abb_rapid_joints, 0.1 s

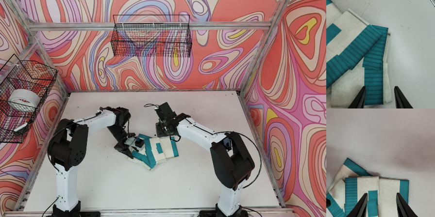R joints 35 105 77 -32 5 22, 378 -60 105, 45 21 -87, 22 -97 -12, 41. L joints -23 121 86 -67 34 98, 283 86 49, -38 -45 -81, -86 49 13, 41. Camera -123 -55 887, 63 0 -77, -1 -100 0
T_ROB_R: MoveAbsJ [35.0,104.9,76.5,-32.5,5.1,22.4], vmax, fine, tool0;
T_ROB_R: g_MoveTo 40.5;
T_ROB_L: MoveAbsJ [-22.9,121.1,85.7,-66.9,34.0,98.3], vmax, fine, tool0;
T_ROB_L: g_MoveTo 41.1;

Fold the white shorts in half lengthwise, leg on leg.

T_ROB_R: g_MoveTo 39.8;
T_ROB_L: MoveAbsJ [-22.9,121.4,84.1,-65.0,33.8,98.4], vmax, fine, tool0;
T_ROB_L: g_MoveTo 40.2;
